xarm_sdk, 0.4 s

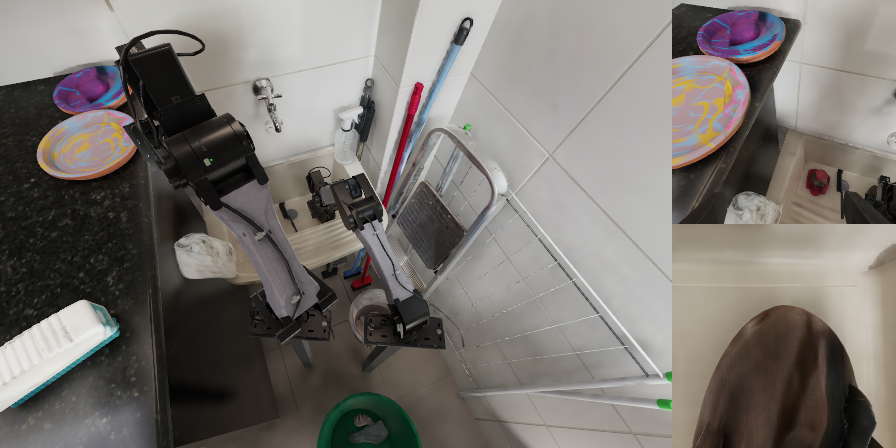R 494 109 29, 40 6 -91, 40 -91 11, 61. L 183 314 707, 65 59 -49, 67 -74 0, 69. Camera -182 39 1055, 51 1 -86, 6 -100 2
right.set_servo_cartesian([493.6, 109.1, 29.3, 173.1, -22.9, 26.4])
right.set_gripper_position(562)
left.set_servo_cartesian([182.7, 314.2, 706.7, 179.9, -60.7, 42.4])
left.set_gripper_position(637)

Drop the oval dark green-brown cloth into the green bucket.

right.set_servo_cartesian([484.4, 101.9, 126.0, 173.3, -23.0, 26.0])
right.set_gripper_position(521)
left.set_servo_cartesian([182.6, 314.3, 707.0, 180.0, -60.8, 42.2])
left.set_gripper_position(640)
